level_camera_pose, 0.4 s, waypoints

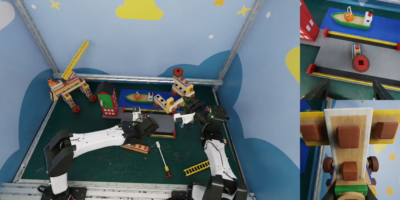R 187 608 489, -57 4 82, -8 -100 -1, 31. L -29 758 442, 2 66 75, 99 -13 8, 69. Camera 901, 3 78 62, 100 -3 0
R547652372443504582492400499031 L493690360502566575599487508069

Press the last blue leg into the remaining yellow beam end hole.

R553651378456501590494400498000 L497700364489562578599501514070
